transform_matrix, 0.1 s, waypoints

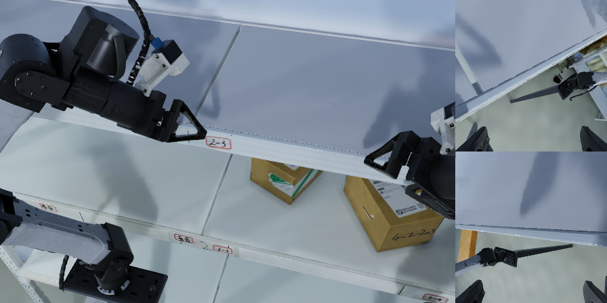R 112 -167 378, 49 56 -67, 9 -80 -60, 91. L 106 158 400, 41 -65 -64, -50 -75 44, 85. Camera -338 -34 828, 68 19 -71, 26 -97 0
right matrix: 0.868 0.089 0.488 0.112 -0.232 -0.797 0.558 -0.167 0.439 -0.598 -0.671 0.378; gripper: 0.091
left matrix: 0.764 -0.502 0.407 0.106 -0.145 -0.747 -0.649 0.158 0.629 0.437 -0.643 0.400; gripper: 0.085

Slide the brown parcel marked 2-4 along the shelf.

right matrix: 0.865 0.075 0.496 0.093 -0.266 -0.769 0.581 -0.150 0.425 -0.634 -0.646 0.364; gripper: 0.085
left matrix: 0.809 -0.496 0.316 0.085 -0.183 -0.723 -0.667 0.151 0.558 0.482 -0.675 0.367; gripper: 0.071
